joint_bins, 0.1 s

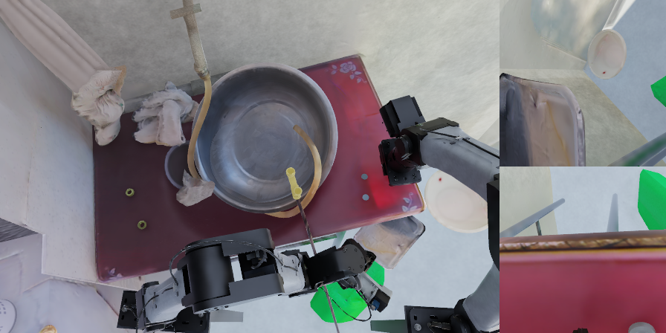R joints 19 107 64 -37 2 99, 342 -202 19, 18 2 -98, -97 -15 -18, 0. L joints -74 129 51 38 -5 66, 145 -152 -47, 30 -71 -64, -54 43 -73, 9. Camera -5 -1 855, 39 15 -91, 6 -99 -14

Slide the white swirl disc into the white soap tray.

128 129 127 130 128 128 0 128 128 128 128 128 128 0
